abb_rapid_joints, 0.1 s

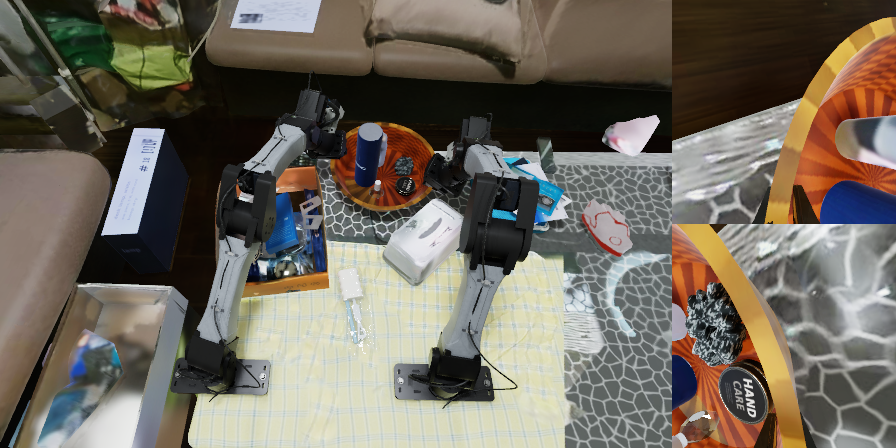R joints -8 121 90 -39 -23 20, 479 -234 52, 37 34 -87, -33 -83 -46, 11. L joints -17 147 129 -38 21 -10, 578 -11 58, 41 -50 -77, -32 -86 39, 12. Camera -162 -22 899, 52 2 -86, 3 -100 -1
T_ROB_R: MoveAbsJ [-8.3,120.8,89.6,-38.5,-22.6,20.5], vmax, fine, tool0;
T_ROB_R: g_MoveTo 10.9;
T_ROB_L: MoveAbsJ [-17.2,146.5,129.1,-37.7,20.9,-10.4], vmax, fine, tool0;
T_ROB_L: g_MoveTo 11.6;

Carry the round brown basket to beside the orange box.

T_ROB_R: MoveAbsJ [-7.8,121.2,90.1,-39.1,-20.2,21.3], vmax, fine, tool0;
T_ROB_R: g_MoveTo 21.2;
T_ROB_L: MoveAbsJ [-16.7,147.3,129.4,-37.9,24.5,-10.2], vmax, fine, tool0;
T_ROB_L: g_MoveTo 26.6;
